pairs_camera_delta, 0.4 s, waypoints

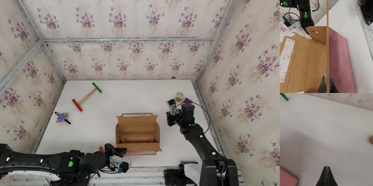R 173 128 873, -39 -18 91, 89 -34 31, 0. L -72 276 673, 74 -10 66, 1 99 14, 2. Camera 885, 1 -65 -76

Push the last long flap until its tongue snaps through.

R: position x=+0 y=+0 z=+0 rotation rx=+0.0 ry=+0.1 rz=+0.0 | L: position x=-3 y=+3 z=+4 rotation rx=+0.0 ry=-1.1 rz=+1.0 grip=-2
